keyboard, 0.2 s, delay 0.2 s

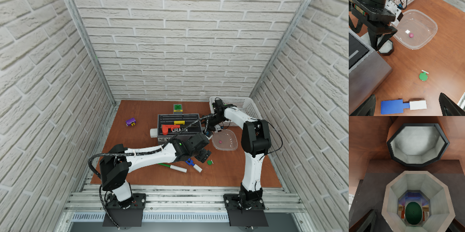R 191 764 548, -62 79 1, 2 3 -100, 85. L 159 688 364, 52 71 48, 68 -1 -73, 84. Camera 865, 1 76 65, 100 -2 0

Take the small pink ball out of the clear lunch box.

R> d27 f7 s8 q1 l3
